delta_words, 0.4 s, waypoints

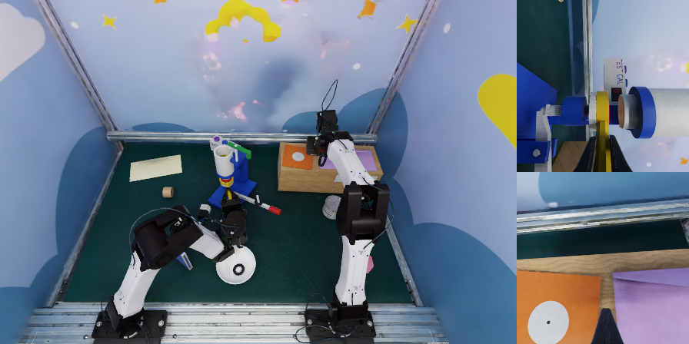R 242 693 691, 7 77 63, 99 -1 -11, 0. L -91 749 522, -24 0 97, -2 -100 -1, 13. Camera 880, 2 77 63, 100 -2 0

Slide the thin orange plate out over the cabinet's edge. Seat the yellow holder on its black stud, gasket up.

R down 2 near 2 tipnear 1 L close 13
